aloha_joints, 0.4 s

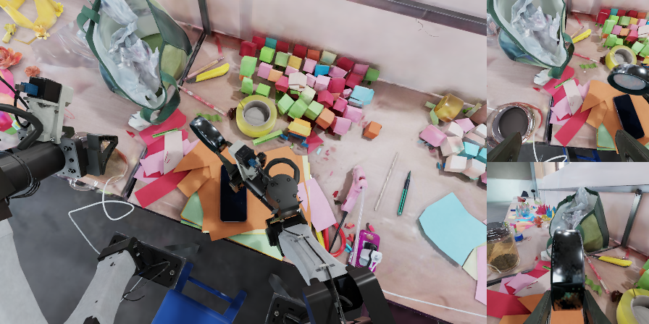R joints 37 102 37 61 -27 -2, 317 107 176, 43 90 -7, 90 -43 0, 32. L joints 41 60 80 -76 26 25, 218 323 315, 67 0 -74, 11 -99 9, 89. Camera 144 1 768, 26 9 -96, 34 -94 0
[0.722, 1.052, 1.400, -1.323, 0.451, 0.432, 0.97, 0.649, 1.784, 0.650, 1.061, -0.479, -0.037, 0.34]

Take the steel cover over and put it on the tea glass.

[1.197, 1.196, 1.659, -1.622, 0.475, 0.784, 1.00, 0.734, 1.717, 0.772, 0.857, -0.526, -0.597, 0.20]
